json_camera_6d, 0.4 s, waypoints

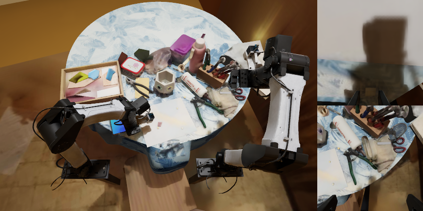R 329 -91 684, -4 4 100, 100 0 4, 95. L -130 126 883, -1 47 88, 39 81 -43, 25. Camera 857, 1 -48 -88
{"right": {"position": [0.329, -0.091, 0.684], "rotation": [0.000, -0.999, 0.042, 0.999, 0.001, 0.036], "gripper": 0.095}, "left": {"position": [-0.130, 0.126, 0.883], "rotation": [0.921, -0.337, 0.194, 0.388, 0.814, -0.432], "gripper": 0.025}}

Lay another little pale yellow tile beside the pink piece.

{"right": {"position": [0.329, -0.091, 0.684], "rotation": [-0.001, -0.999, 0.042, 0.999, 0.001, 0.036], "gripper": 0.095}, "left": {"position": [-0.133, 0.130, 0.886], "rotation": [0.917, -0.338, 0.211, 0.397, 0.806, -0.438], "gripper": 0.026}}
